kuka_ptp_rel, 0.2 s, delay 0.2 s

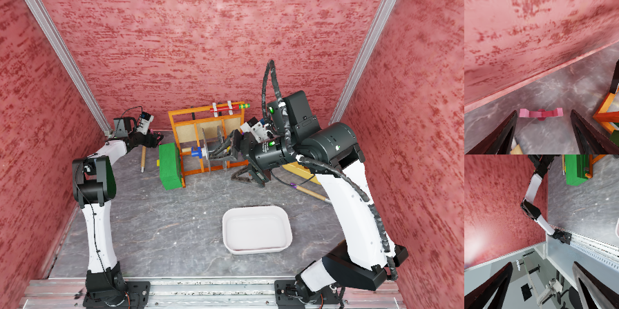R joints 33 86 129 -86 -42 56, 181 -49 456, 9 85 -53, -3 -53 -85, 87. L joints 6 139 109 -7 30 19, 645 296 87, 75 -41 -53, -47 -88 1, 77. Camera -131 -60 883, 63 -1 -77, -1 -100 0

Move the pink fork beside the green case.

R: GRIP(87.5)
L: PTP_REL {A1 -0.02, A2 -0.11, A3 -0.80, A4 -0.57, A5 -0.09, A6 0.63}
L: GRIP(76.0)
